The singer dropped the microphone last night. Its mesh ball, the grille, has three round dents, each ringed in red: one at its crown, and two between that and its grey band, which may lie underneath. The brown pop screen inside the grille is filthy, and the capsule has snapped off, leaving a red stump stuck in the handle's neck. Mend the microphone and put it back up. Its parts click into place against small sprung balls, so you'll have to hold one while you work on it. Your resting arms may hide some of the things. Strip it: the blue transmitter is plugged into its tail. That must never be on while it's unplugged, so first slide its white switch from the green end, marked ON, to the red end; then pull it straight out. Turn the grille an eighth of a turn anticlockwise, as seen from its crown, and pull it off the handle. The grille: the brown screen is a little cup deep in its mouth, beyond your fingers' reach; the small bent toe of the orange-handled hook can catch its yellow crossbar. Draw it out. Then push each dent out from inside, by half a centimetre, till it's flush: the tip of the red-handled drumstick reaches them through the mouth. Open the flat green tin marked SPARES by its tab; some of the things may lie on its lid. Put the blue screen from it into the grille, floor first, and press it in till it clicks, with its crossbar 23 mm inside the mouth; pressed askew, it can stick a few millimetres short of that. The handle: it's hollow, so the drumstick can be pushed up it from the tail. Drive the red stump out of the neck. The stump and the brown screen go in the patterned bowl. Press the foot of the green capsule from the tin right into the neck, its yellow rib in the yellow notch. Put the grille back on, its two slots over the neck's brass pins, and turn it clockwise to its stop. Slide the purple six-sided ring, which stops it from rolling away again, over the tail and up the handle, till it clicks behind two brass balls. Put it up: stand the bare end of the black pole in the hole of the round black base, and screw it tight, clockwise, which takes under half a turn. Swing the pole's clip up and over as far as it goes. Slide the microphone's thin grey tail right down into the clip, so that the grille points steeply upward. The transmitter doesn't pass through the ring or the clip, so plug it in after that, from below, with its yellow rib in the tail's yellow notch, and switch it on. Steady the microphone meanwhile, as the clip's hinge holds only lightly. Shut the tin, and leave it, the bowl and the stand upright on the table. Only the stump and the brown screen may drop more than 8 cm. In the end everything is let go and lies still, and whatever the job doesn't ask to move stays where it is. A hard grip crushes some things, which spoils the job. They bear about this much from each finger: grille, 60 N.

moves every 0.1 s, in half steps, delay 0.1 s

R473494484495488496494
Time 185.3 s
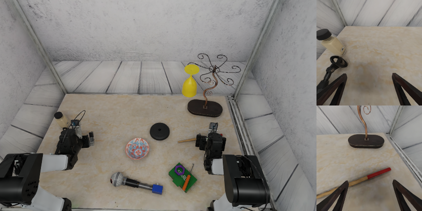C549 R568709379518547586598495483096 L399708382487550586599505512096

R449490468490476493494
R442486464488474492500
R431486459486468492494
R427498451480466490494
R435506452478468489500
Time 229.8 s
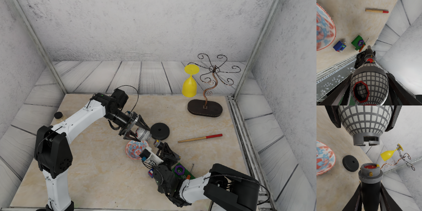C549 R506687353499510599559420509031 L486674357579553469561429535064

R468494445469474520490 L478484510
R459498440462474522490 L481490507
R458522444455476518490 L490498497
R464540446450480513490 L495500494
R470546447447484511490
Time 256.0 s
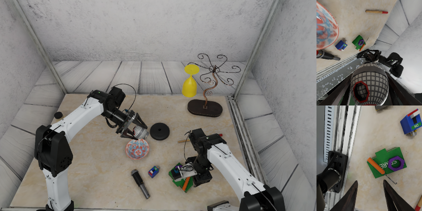C549 R536701318480597485468508594056 L483672358579553469561429535064

R470490495504474530500
R472490496501486523500
R476490495498492520500
R478492496497496518500
R478492496497498516500
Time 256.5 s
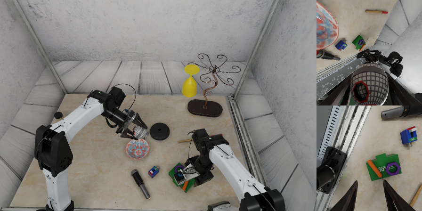C549 R535700318473595485455502589056 L483672358579553469561429535064

R480492496496500513500
R485494495497500510500
R490496497498500508500
R494498498
hold
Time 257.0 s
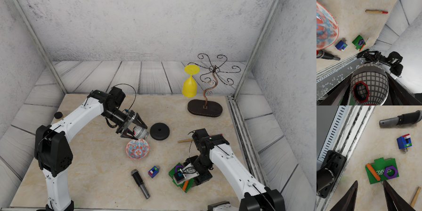C549 R533699317468593484454500589056 L483672358579553469561429535064

hold
hold
hold
R502502499495514488500
R501502498489526480500
R502502501488536471500
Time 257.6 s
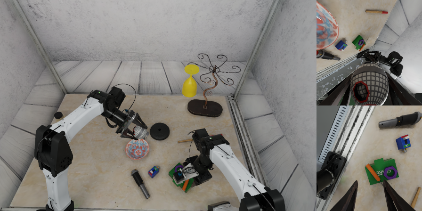C549 R532699317467593483456501590056 L483672358579553469561429535064

R506502502487542467500
R508498507490548464496
R510498507490550462500
R508498507494552463500
R510498507497552462500
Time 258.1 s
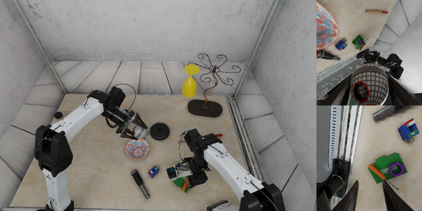C549 R531700316479596481478514597053 L483672358579553469561429535064

R510496507501554463500
R509496511502554463500
R509496511504554464495
R509496511507554462495
R509496513510554465495
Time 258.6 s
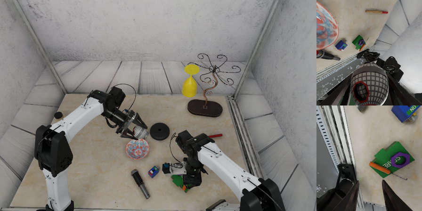C549 R531700315493598483510518598049 L483672358579553469561429535064

R509496513514556467500
R510496515518556468500
R508494515520556468500
R508494517521556471500
R507492519523556471500
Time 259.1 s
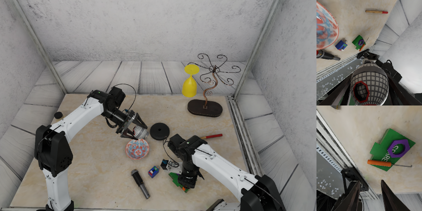C549 R532701315506599487540509591046 L483672358579553469561429535064

R507492519527554472495
R505492518530554475495
R505492518534554477500
R505492520535554479500
R506494521537554482500
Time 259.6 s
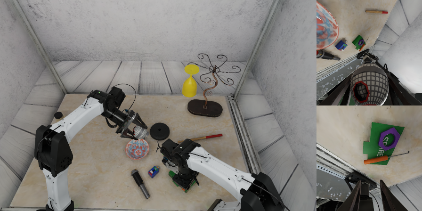C549 R531701315517598496568491573042 L483672358579553469561429535064

R506494521537554482500
R507496519540552485500
R507496519542552485500
R507498519543552488500
R508496521545552490500
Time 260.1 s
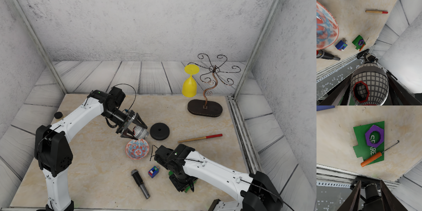C549 R531701315525597507584475548042 L483672358579553469561429535064

R506496521545550495500
R506496523549550496500
R504496522550548500500
R503494524553548503500
R501492525555546506500
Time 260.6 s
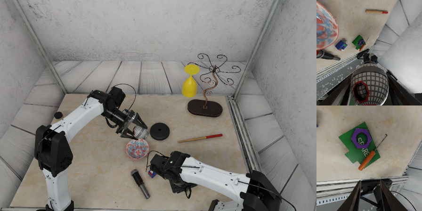C549 R531702315531594516592466521042 L483672358579553469561429535064

R500488527555546510500
R498488527557546513500
R500488527556544514500
R498488527556542516500
R498486527557542519500
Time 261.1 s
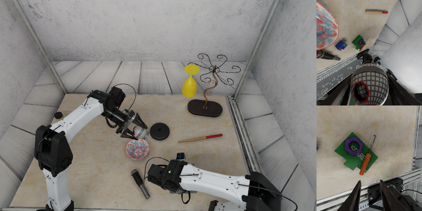C549 R531702315533589531594469487042 L483672358579553469561429535064

R497484526558540523500
R497484526557540525500
R496484528557538527500
R496484528557538527500
R497484526546528522500
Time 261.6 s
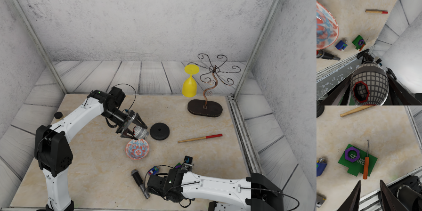C549 R531702315531585543592485463042 L483672358579553469561429535064

R497482526535518515500
R497482524526510510500
R496482522523504507500
R496484520520500504500
R498484520520500504500
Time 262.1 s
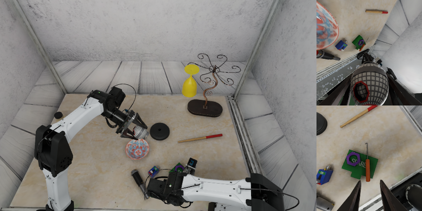C549 R531702316531582548588495453042 L483672358579553469561429535064

R499486518516498501500
R500490515513498500500
R500494508507498498500
R501496504
hold
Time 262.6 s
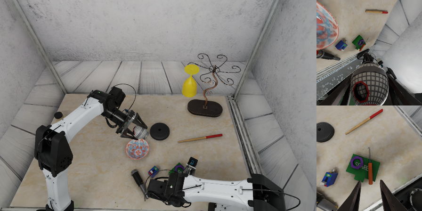C549 R531700318530578555588500453042 L483672358579553469561429535064

hold
hold
hold
R505528506
R511552514498502499500
R509552513
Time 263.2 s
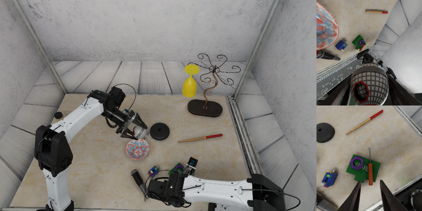C549 R532703319530578555588499453042 L483672358579553469561429535064

R501548517
R492544519
R497546518
R495538515
R494530515
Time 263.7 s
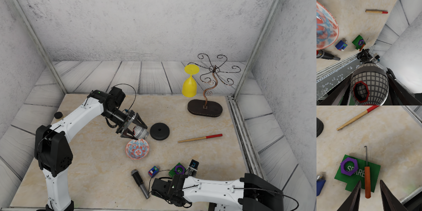C549 R534711321531578554587498452042 L483672358579553469561429535064

R494524515
R496522513
R497522512
R499522510
R499522510
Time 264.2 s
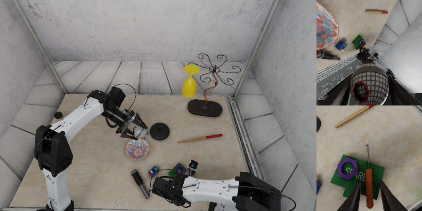C549 R534716322530578554588500452042 L483672358579553469561429535064

R500518508
R498512508
R498508506
R499508502
R502508501
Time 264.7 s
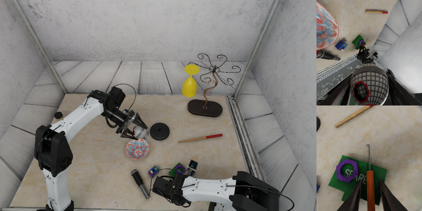C549 R534717323529578555588501452042 L483672358579553469561429535064

R502508501
R502508499
R501508496
R502508494
R502508494494500500500
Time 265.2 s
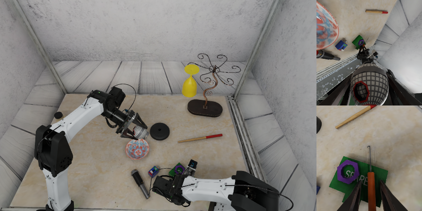C549 R534717324530577556588500453042 L483672358579553469561429535064

R502508494494500500460
R502508494494500500460
R503508490492500500482
R503508490492500500488
R503508490494500500488
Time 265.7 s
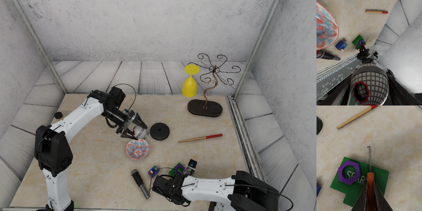C549 R534717325529577557588501453013 L483672358579553469561429535064

R503508490494502500488
R505508491494502500490
R503508490494502500490
R503508490494502500490
R503508490494502500490
R503508490494502500490
R503508490494502500490
R503508490494502500490
R503508490494502500490
R503478490494502500490 L499500498512500493490
R503448490494502500490 L497498495525502486490
R502442492494502500490 L495496494525502485490
R493424510502496499490 L498486499537502480490
R492418521509490492490 L497486503545502476490
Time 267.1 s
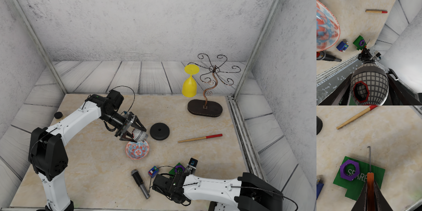C549 R534713324530579554588499453013 L482673356581552472559425531064

R484414539515478484490 L496492501550504473490
R479412558523468478490 L496490505554506472490
R474412574529464473490 L499490512558506471490
R468412582531460472490 L499492512558506471490
R470426566528470481490 L500490513546506478490
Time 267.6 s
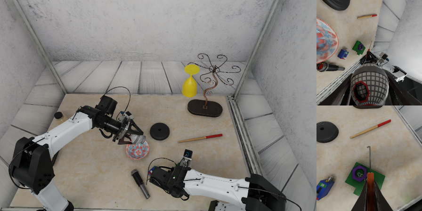C549 R531701331530572562594489468013 L479675353587547485549413508064

R467430563530468482490 L499488516548506479490
R465430563531466480490 L497490516552506478490
R461426568535462479490 L491500510557506477490
R461424570538460478490 L490498512561506476490
R461428568540460478490 L491496516566506475490
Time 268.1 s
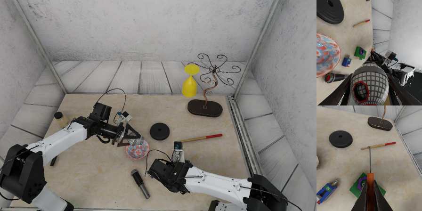C549 R527696339525563574597477487013 L477678353590542493541410489064

R464432565538460476490 L492494519567508476490
R461432563540460478490 L490496520569508477490
R459430561540460478490 L489496522569508477490
R455428560541460481490 L486498519571506479490
R454428557541460483490 L486496519573506480490
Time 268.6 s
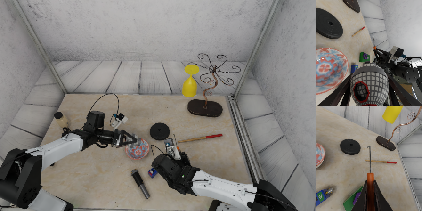C549 R523693348514549586591459509013 L474683354594534502532413461064

R451430554539458487490 L486494519574506482490
R449430552539456488490 L487492521574506482490
R446430549540454491490 L485498523574506482490
R445432546540454491490 L483510522573506484490
R444438542541452489490 L479520523570504487490
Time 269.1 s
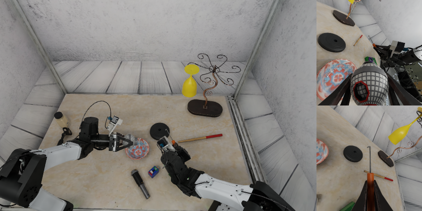C549 R519691356499537593577441524013 L470686356597523510524429434064

R445438538541452489490 L479522521570504489490
R446438536541450489490 L479516521572504490490
R444436534542450492490 L480514519574504490490
R445440530542450492490 L478518519574504490490
R447442526543450490490 L473522519574504490490
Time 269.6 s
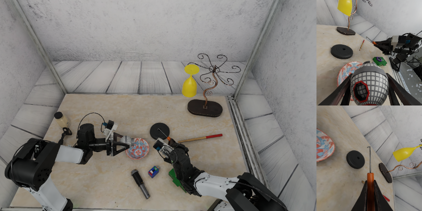C549 R515693362479529593558427536013 L465694360598514516521452415064

R448444522543448490490 L481510513558502494490
R448444520545448490490 L492494506545502496490
R449446516545448490490 L500480500532502497490
R449450512545448488490 L502486501523502499490
R452450509545448488490 L500492500517500499490
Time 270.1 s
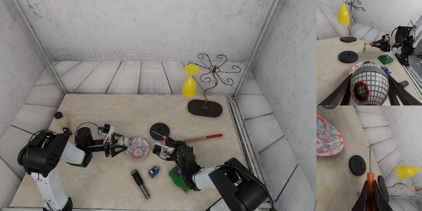C549 R510697367458525588536416541013 L462697362598508517519472406064

R452452507546446486490 L500496500513500500490
R457452506545448488490 L500498500509500498490
R456448508545452490490
R458442508542460493490 L500506500
R460444507538464497490 L500508500
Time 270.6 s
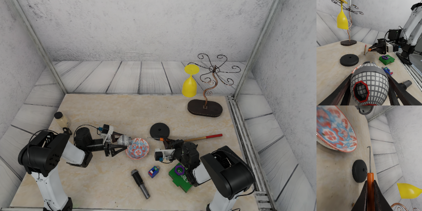C549 R507701368439523576513408538013 L462695362598506517518480404064

R467450507536468498490 L500506500
R472460509532472497490
R472462509532472497490
R474456509529478500490
R479452508526484503490
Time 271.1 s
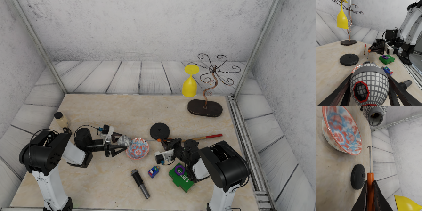C549 R504702368429521567501405531013 L462696362598506517518479404064

R483450508521490506490
R486452511519492508490
R488452513519494508490
R488452513519496508490
R491458510515498506490
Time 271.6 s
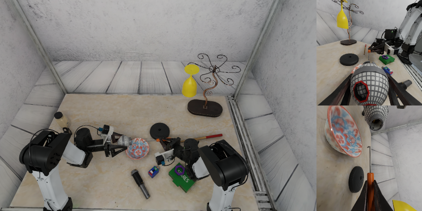C549 R502701368426518564499403526013 L462696362598506517518479404064

R494472505511498505490
R496482501505500504490
R498488501
R498494501
R501496502
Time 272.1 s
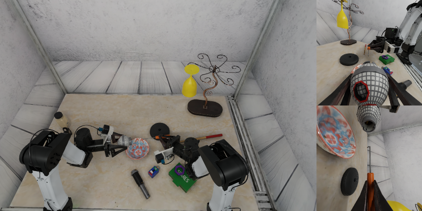C549 R502697369425513565501402521013 L462696362598506517518479404064

R501496502
hold
hold
hold
hold
hold
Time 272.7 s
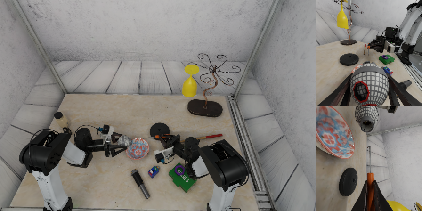C549 R502696369425512565502402520013 L462696362598506517518479404064

hold
hold
hold
hold
hold
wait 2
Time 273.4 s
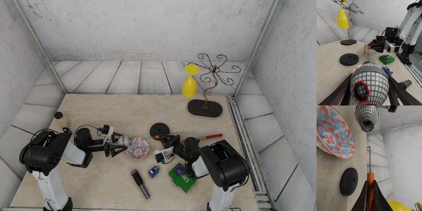C549 R502696369425513565502402521013 L462696362598506517518479404064

hold
R489504509501484502490
R479510521503470505490
R469518528500458506490
R466530523498452506490
R461530513498446506490
R460530509498444508490
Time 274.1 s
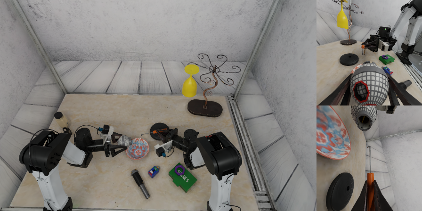C549 R497696378414507550502402518013 L462696362598506517518479404064

R465532504496446507490
R471534500494450505490
R477534493495458503490
R487532488491468502490
R491536487489474501490
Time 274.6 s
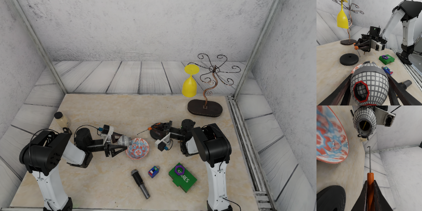C549 R491696382404502528503401515013 L462696362598506517518479404064

R494538492487476500490
R492540498490478499490
R494538500490478499490
R494540500490478499490
R496540499488482499490
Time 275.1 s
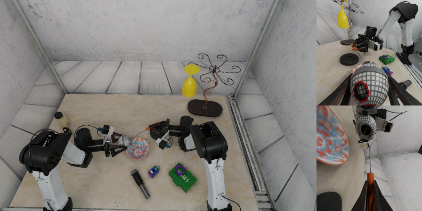C549 R488697383401500516503401514013 L462696362598506517518479404064

R502540494486488498490
R503538490486492498490
R505538491488494499490
R506538493488496497490
R506536495490496497490
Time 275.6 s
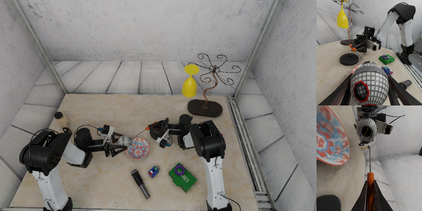C549 R488698384401499510502401516013 L462696362598506517518479404064

R506528495492498498490
R503518497
R501508498
hold
hold
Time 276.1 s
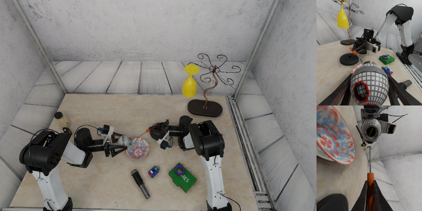C549 R488701383400501509501402519013 L462696362598506517518479404064

R498498485499512498490 L500500500534502506490
R498492470499524496490 L500500500569504512490
R499484460500536492490 L500500500597506516490
R498456466510544493490 L500498500613506519490
R495444474517548492490 L500498500621506521490
R500450479517550492490 L500498500627508523490
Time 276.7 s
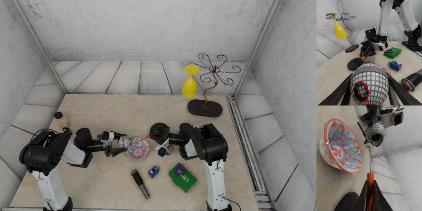C549 R489704374403507523499404527013 L462696362598506517516521403064

R505458485515548492490 L500498500621508521490
R507458490514546494490 L500496500609506518490
R508458494514540496490 L500492500595506516490
R508464502513530498490 L500492500568504510490
R508468502513526498490 L500492500544502507490
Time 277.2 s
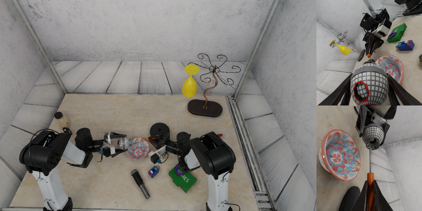C549 R489700368411513545499403525013 L462697361598507517506576435064

R508470500511524497490 L500492500524502503490
R507468490511522497490 L500492500514502502490
R503464488511522499490 L500492500510502501490
R505466489511522499490 L500492500506500500490
R506470493511518499490 L500492500
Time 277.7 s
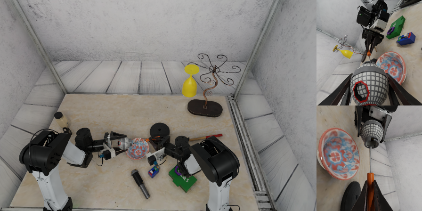C549 R489699366418515556498403524013 L462697361598507517504584445064

R506472500510514501490 L500492500
R505474504510510501490 L500492500
R504474501510506503490 L500492500
R501474498510504503490 L500492500
R499472496510502503490 L500494500
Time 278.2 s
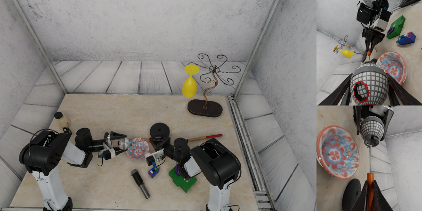C549 R490699366421516560498403524013 L462697361598507517504584446064

R499474498510502503490
R501478498508502502490
R500488500
R500494500
R500496500
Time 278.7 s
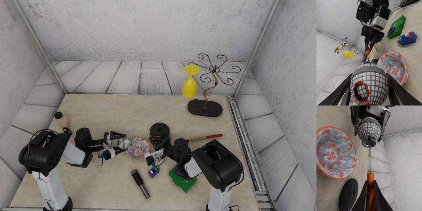C549 R490696366422513561499402521013 L462696361598506517504585447064

hold
hold
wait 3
R498500499499500502490
R497500497499502504490
R495500496498504506490
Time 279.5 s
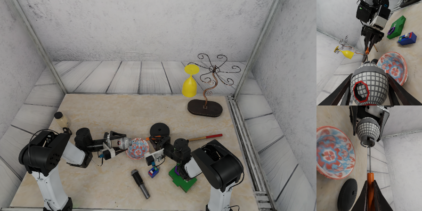C549 R490696366422512561500402519013 L462696361598506517504584446064

R493504496498504508490
R496506501496504505490
R499510504494504505490
R501518502493504502490
R499520502492502500490
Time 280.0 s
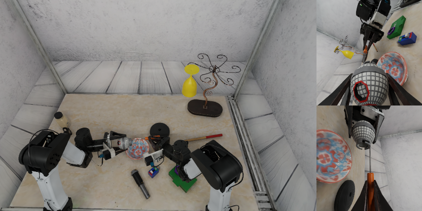C549 R489693365422508563503401516013 L462696361598506517504584446064

R499522502492502500490
R499520502492500500490
R500514500
R500506500
hold
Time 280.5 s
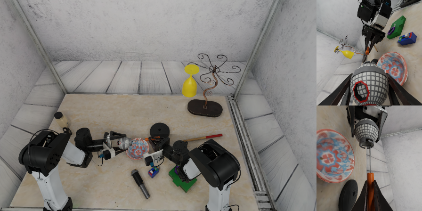C549 R489696365423510563503402520013 L462696361598506517504584446064

hold
R490500499
R480500496
R470500495
R467498499
R477496506
